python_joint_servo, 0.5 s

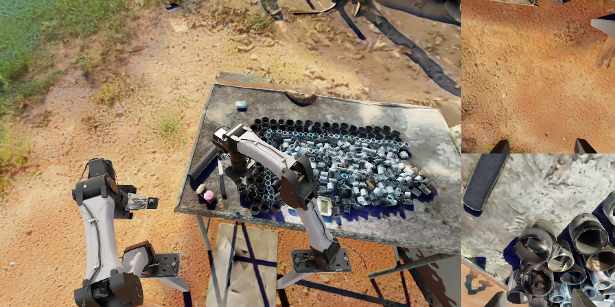R joints 44 129 121 -92 1 -1, 287 -36 98, -12 -13 -98, 71 -71 1, 51. L joints 19 56 61 -82 6 111, 160 350 172, 23 -3 -97, -97 5 -23, 52. Camera -159 25 955, 55 -2 -83, -3 -100 0
right.servo_j([0.768, 2.259, 2.115, -1.597, 0.026, -0.018])
right.gripper.move(0.051)
left.servo_j([0.324, 0.978, 1.058, -1.432, 0.112, 1.940])
left.gripper.move(0.052)

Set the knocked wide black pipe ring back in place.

right.servo_j([0.769, 2.100, 2.120, -1.597, 0.026, -0.018])
right.gripper.move(0.052)
